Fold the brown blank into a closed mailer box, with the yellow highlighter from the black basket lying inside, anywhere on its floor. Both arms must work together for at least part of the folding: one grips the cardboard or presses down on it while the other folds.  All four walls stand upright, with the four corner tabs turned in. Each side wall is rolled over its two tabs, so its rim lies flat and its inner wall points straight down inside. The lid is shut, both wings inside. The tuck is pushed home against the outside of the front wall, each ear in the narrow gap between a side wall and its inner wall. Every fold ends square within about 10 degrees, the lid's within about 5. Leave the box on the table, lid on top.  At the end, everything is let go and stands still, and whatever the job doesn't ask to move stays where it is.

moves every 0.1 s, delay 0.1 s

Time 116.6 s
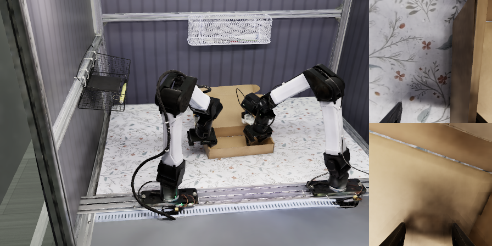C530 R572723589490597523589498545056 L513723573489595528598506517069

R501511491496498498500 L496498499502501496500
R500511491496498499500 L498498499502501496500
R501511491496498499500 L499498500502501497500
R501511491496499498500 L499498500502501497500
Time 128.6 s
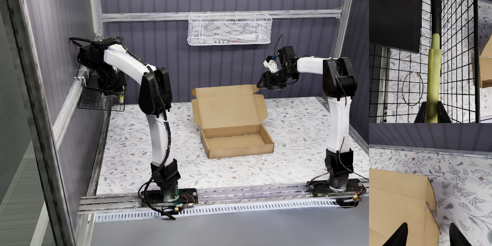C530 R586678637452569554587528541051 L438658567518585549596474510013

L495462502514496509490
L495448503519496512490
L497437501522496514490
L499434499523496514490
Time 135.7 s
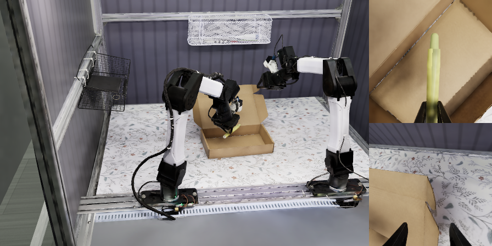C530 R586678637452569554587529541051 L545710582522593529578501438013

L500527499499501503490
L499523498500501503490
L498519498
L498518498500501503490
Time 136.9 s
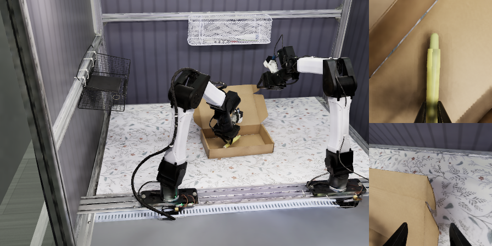C530 R586678637452569554587529541051 L546722582521594526578500438013

L496508496500501503490
L496508495500501503490
L495508495500501503490
L496507496500500503490
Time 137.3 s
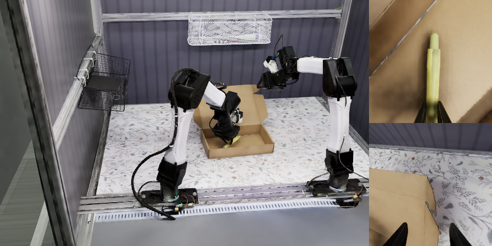C530 R586678637452569554587529541051 L546723582520594526578500437013

L497504498
L498502500
L498501500
L498501500
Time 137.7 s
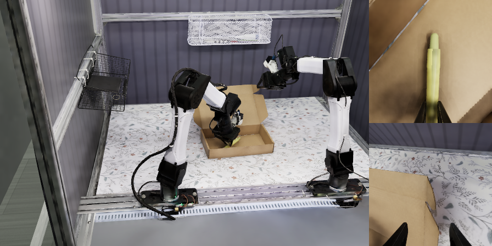C530 R586678637452569554587529541051 L546724581519595526578502437013

L498501500
L498501499
L498501499
L498501499
L498501499
L498501499
L498501499
L498501499499500501518
L498501499499500501518
L499501499499500501514
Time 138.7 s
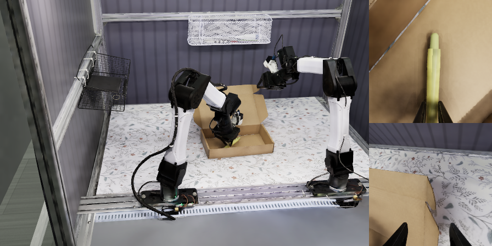C530 R586678637452569554587529541051 L545724581519594527578502437015

hold
hold
L502498501
L498476497499500500500
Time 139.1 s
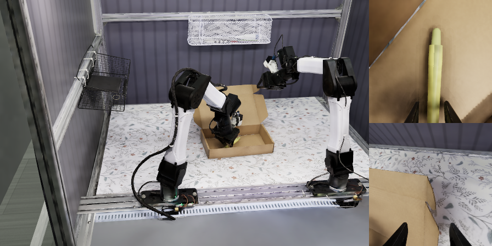C530 R586678637452569554587529541051 L544725581517595526578503437029

L495454493497499501500
L496435501501496497500
L498421510507493492500
L489432512508487490500
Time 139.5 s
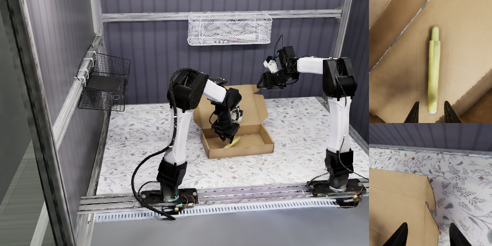C530 R586678637452569554587529541051 L544716580516596524578503438029

L480449512507482490500
L473462511506478489500
L472465512507477489500
L472465512508477488500
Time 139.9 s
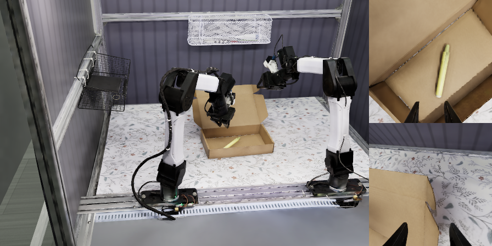C530 R586678637452569554587529541051 L538701584520592533587499451029

L473464514510477487500
L474463516511476487500
L475462517512476487500
L478461521513479486500
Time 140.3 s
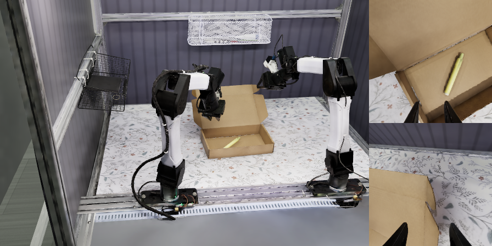C530 R586678637452569554587529541051 L529694587519589542596493472029

L479461522513481486500
L480464529514486487500
L481466535515490488500
L482469542515495490508
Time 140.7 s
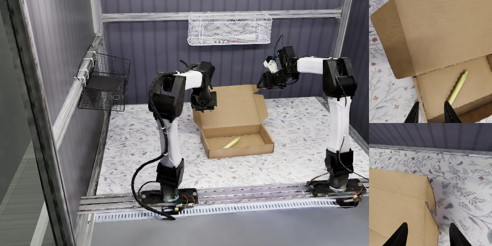C530 R586678637452569554587529541051 L520687593518584552598485490029

L485470547515498490508
L493473542514501492500
L495473543514503493500
L496472541514503494500
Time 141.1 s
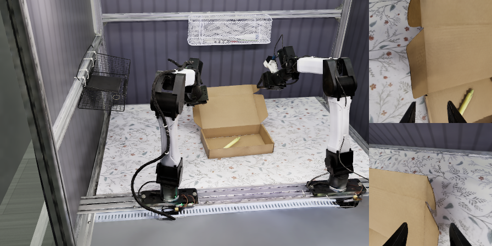C530 R586678637452569554587529541051 L513685603519579558598480496037

L494471542515503494500
L497472533513503495500
L499474528512503495509
L500474526512503496509
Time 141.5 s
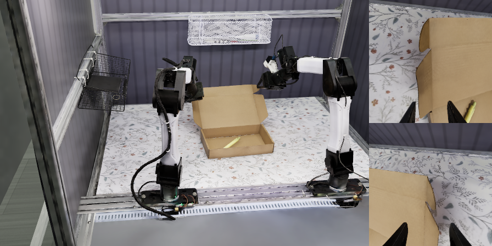C530 R586678637452569554587529541051 L510684611521576561597477496037

L498475526512502496500
L497476525511502497500
L498476523510502497500
L499475522510502497500
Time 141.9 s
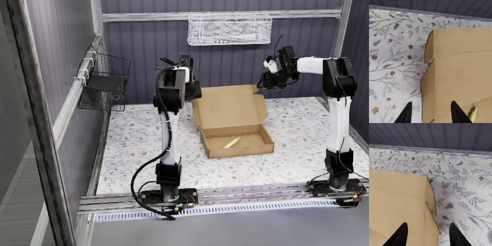C530 R586678637452569554587529541051 L508684615522575563597475495045

L499476520510502498500
L499477519510501498500
L499477519510501498500
L500477517510502498500
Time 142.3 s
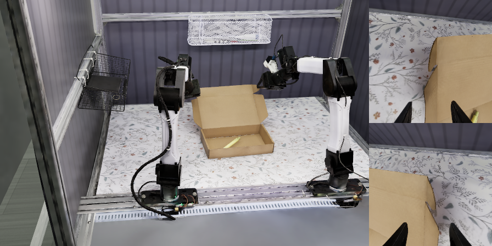C530 R586678637452569554587529541051 L506684618522574563597475495045

L501477515510502498500
L502477514510502498500
L503477513510502498500
L503477513509502498500
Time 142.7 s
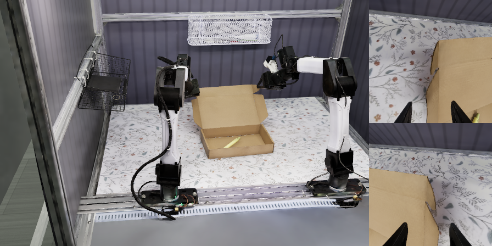C530 R586678637452569554587529541051 L506684619522573564597475495045

L503478512509502498500
L502480511508501498500
L501486507506501499500
L500492503503501499500
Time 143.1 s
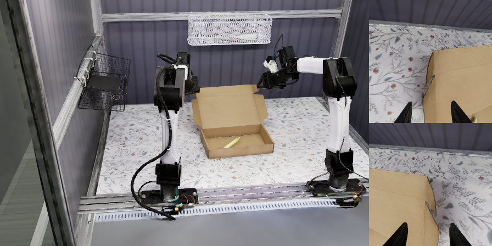C530 R586678637452569554587529541051 L507680622524569568596474493045

L500495501
L500497500
L500498499
hold
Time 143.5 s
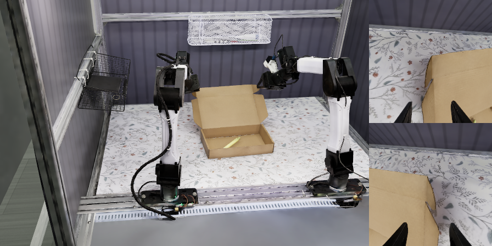C530 R586678637452569554587529541051 L507678623525568569596473492045

hold
R492505509501500501495 L504505510501501499500
R485510519501500502495 L507511521502502498500
R482518525501502501500 L506521529501500499500
R483523526500503500500 L503532531498499501500
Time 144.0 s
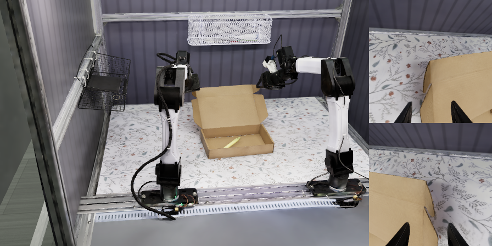C530 R585680640452569555587529540047 L507679626526566570596473490045

R486516515501505496495 L502527521497496504495
R490504509503507493495 L501515514498493507495
R494495504504509491494 L500504507499490510494
R496493504504510490494 L502501503499489511494
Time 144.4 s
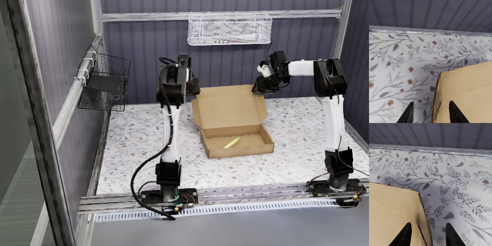C530 R581686644457571555589525537041 L507685633522568570597476493040

R499497501503511489494 L502508500496488512494
R500502499501511489494 L499515497493488512494
R501505498500511488494 L496518496492487512494
R502505499500511488494 L494517494493487512494
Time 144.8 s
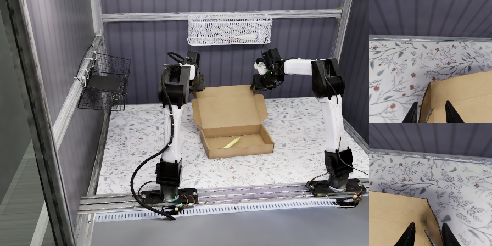C530 R579683645467572562594516531032 L510682634510568573599485500031

R503506499501511488494 L494516494493487512494
R503507498500511489494 L494515494493488512494
R500506497500510490494 L498514496494489511494
R497504498501509491494 L500514495494490510494
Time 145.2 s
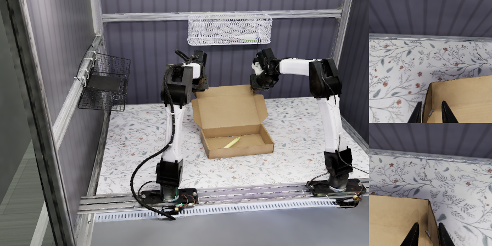C530 R579683645479573565597506524024 L510682635498570572600495508022

R498503498500507493494 L499514494494492508494
R500504498500505495494 L497515494495494506494
R503504498499504497494 L494515494495495504494
R503505498499503497494 L494515494495496503494
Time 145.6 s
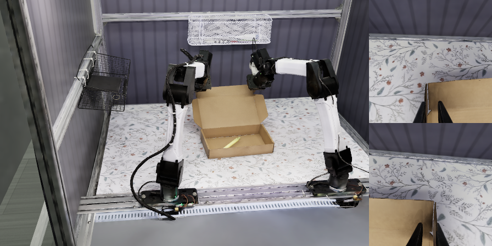C530 R577683645486573566598501520015 L512682635492570571599500512014

R502505498499503498495 L495515494495496503495
R502504498500502498495 L495515494495496503495
R501503499500502499495 L496514495495497503495
R499503498 L498510496497498502500
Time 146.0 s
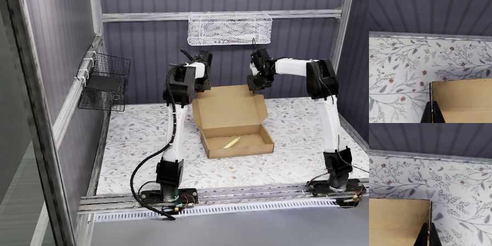C530 R578683645488574566598499518003 L510684634489571570599501515002

R499503498 L500507496
R499503499 L500506496
R500502500 L501506497
R500502500 L501506497
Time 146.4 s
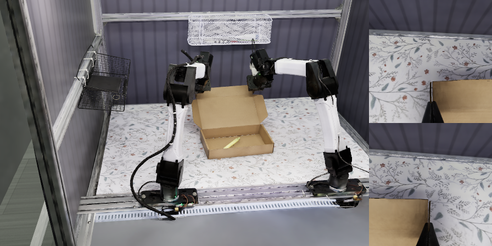C530 R578683644489574567598499518001 L510684634487571569599503516000

R500502500 L501505497
R500502500 L501505498
R500502500 L501505498
L501505498
L500504498
L500503499
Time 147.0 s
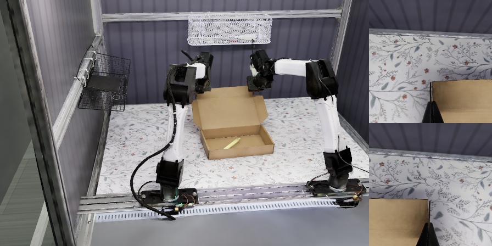C530 R578684644489574566598498518000 L510685634486572569599503516000

R500498501 L500502499
R500497501501500500526 L500501500499501500526
R500497501501500500526 L500501500499501500526
R500498501500499500516 L500499501500501500516
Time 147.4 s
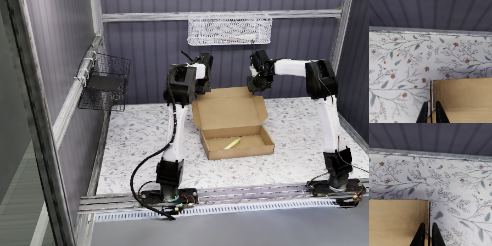C530 R578684644489574566598499517018 L510687633486573567599503516017

L500494503
L500491504503500499500
L500491504503500499500
R502495491500500499517 L501487494503499499517
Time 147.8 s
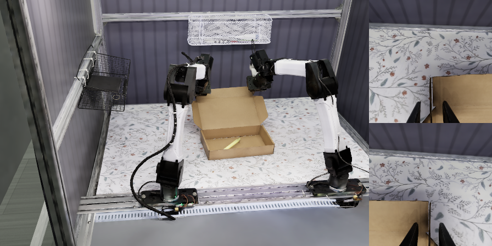C530 R578684644489574566598499517026 L510688632487574566599504516025

R503491483499500499517 L501484487503499499517
R505489478499500499509 L501482481502499500509
R505485479 L501478484504498499500
R504477481502501501518 L500473486505498499517
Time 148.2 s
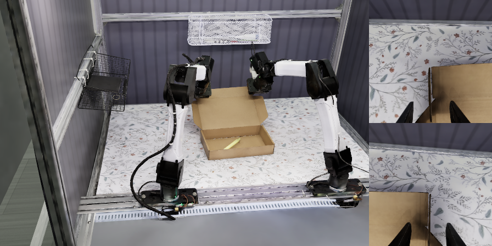C530 R578686642490576564598498518043 L511689629487575564599505514042

R504476483503501501518 L499476487504498499517
R504480483502501500509 L498479487503498499509
R504483483 L499481487503498500500
R504485485 L499482487503498500500
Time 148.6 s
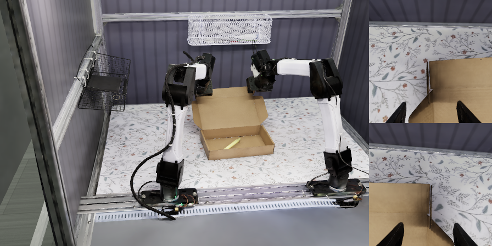C530 R578683639489575565598499518060 L512686627488574566599504514059

R505485484 L499482488503497500500
R505485484 L498482488503497499500
R505485486 L497483490503497499500
R505486489 L496484492503497499500
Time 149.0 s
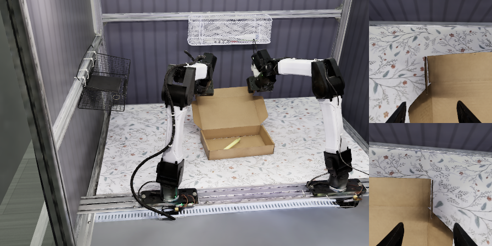C530 R578681636489575565598498519060 L513684624488574566599504513059

R505488491 L496485494503497500500
R505490491 L497487495503498500500
R505490491 L497487495503498500500
R505490492 L497487495503498500500
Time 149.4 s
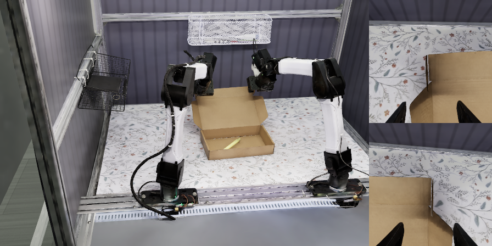C530 R579681635489575565598498518060 L513684623488574566599504514059

R503489494 L497487497503498499500
R502493496 L498491498
R501499498 L499497499
R500503499 L499502500
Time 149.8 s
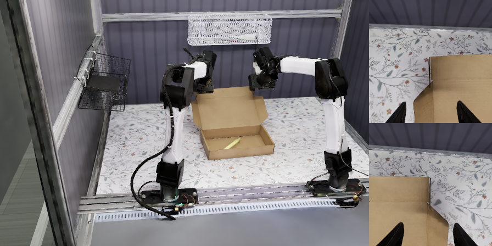C530 R579677633489574567598498517060 L512680622488572568599503515059

R500504500 L500503500
R500503501 L500502500
R499503501 L500502501
R499502501 L500502500
R499502501 L500502500
R499503501 L500502501
R499502501 L500502501
R499502501 L500502500
R498504497498493506500 L503504498499506494500
R496507494496487511500 L505507495499512489500
